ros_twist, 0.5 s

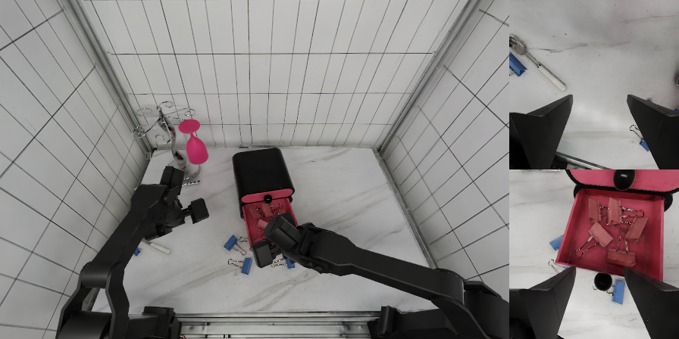R 225 -7 150, 51 28 -81, 38 -92 -8, 58. L 279 292 136, 19 4 -98, 39 -92 4, 67. Camera -41 58 802, 64 0 -77, 0 -100 0

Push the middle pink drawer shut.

right_twist: {linear: {x: -0.050, y: -0.018, z: -0.004}, angular: {x: 0.11, y: -0.06, z: -0.04}}
right_gripper: {position: 0.058}
left_twist: {linear: {x: 0.000, y: 0.000, z: 0.000}, angular: {x: 0.00, y: 0.00, z: 0.00}}
left_gripper: {position: 0.068}
